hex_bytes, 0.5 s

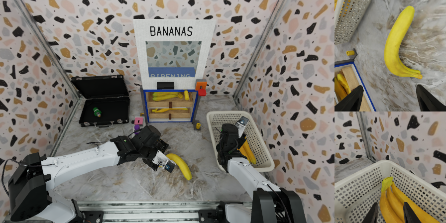R 356 624 406, 65 29 70, 73 -1 -68, 38. L -5 661 292, 56 80 23, -48 54 -69, 78. Camera 795, 1 77 64, 100 -1 0

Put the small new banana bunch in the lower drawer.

8008008008008008009958157FD8C77F98088202CE
